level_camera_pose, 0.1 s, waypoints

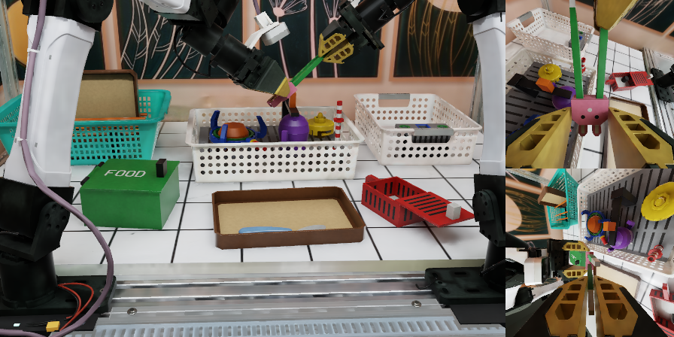R 131 163 968, -74 67 7, 67 74 7, 6. L 47 224 948, 80 59 10, 26 -19 -95, 42. Camera 403, 0 37 93, 100 0 0
R533541492426567507567574507006 L512556487580559510526481405042

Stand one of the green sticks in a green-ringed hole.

R532543492425566504567575503000 L512557487580560509525481405031
